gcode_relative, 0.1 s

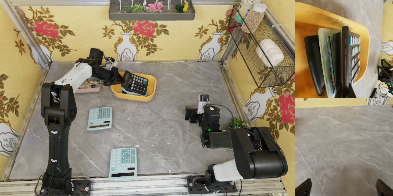R 345 -295 67, 89 2 -46, 0 -100 -5, 93. L 502 81 110, 14 -76 -64, -10 -65 75, 7. Camera -108 -15 829, 57 -4 -82, -4 -100 2

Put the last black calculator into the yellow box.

T2 G91 G1 X0.0 Y0.0 Z0.0 A0.0 B-0.1 C0.0 S0.0
